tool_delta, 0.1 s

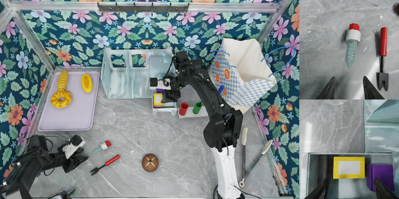R 73 716 473, -50 86 5, -4 -8 100, 74. L -283 806 212, 60 71 37, 62 -12 -78, 44. Camera 853, 1 85 53, 100 -1 0

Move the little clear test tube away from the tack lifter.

R507501476496505497499 L518506509498526521501
